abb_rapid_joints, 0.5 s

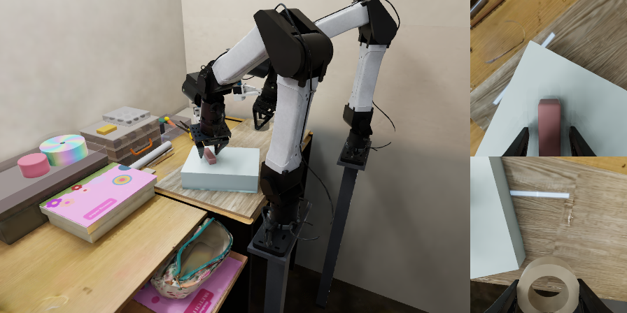R joints 33 89 67 -52 7 21, 248 -17 126, 27 10 -96, 38 -92 1, 59. L joints -22 84 50 -39 6 18, 296 171 78, 28 -14 -95, -47 -88 0, 45. Camera -251 718 489, 55 -68 -48, -77 -63 0
T_ROB_R: MoveAbsJ [32.9,89.3,66.7,-52.1,7.1,21.4], vmax, fine, tool0;
T_ROB_R: g_MoveTo 59.2;
T_ROB_L: MoveAbsJ [-21.5,84.2,50.5,-38.9,5.7,17.9], vmax, fine, tool0;
T_ROB_L: g_MoveTo 45.5;

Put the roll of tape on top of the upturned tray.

T_ROB_R: MoveAbsJ [36.0,92.1,69.4,-52.4,7.8,24.4], vmax, fine, tool0;
T_ROB_R: g_MoveTo 17.5;
T_ROB_L: MoveAbsJ [-20.0,82.6,54.7,-46.6,6.3,19.4], vmax, fine, tool0;
T_ROB_L: g_MoveTo 47.0;
